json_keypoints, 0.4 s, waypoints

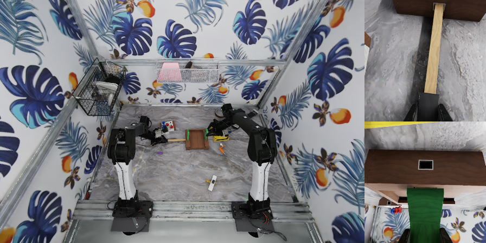R 424 -107 102, 0 69 -73, -100 -3 -3, 30. L 410 179 27, 13 -70 -70, -98 -18 0, 22. Camera -137 54 907, 63 0 -78, 1 -100 0
{"right": {"points": [423.8, -189.4, 189.8, 448.9, -106.4, 103.2, 398.7, -107.8, 101.8]}, "left": {"points": [394.8, 263.5, 111.5, 390.0, 175.5, 27.4, 430.9, 183.0, 27.5]}}

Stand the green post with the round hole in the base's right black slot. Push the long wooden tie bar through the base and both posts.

{"right": {"points": [415.6, -169.3, 184.7, 426.9, -82.8, 100.2, 389.5, -86.1, 100.2]}, "left": {"points": [375.9, 277.6, 114.1, 379.0, 191.9, 28.9, 407.4, 197.7, 29.0]}}
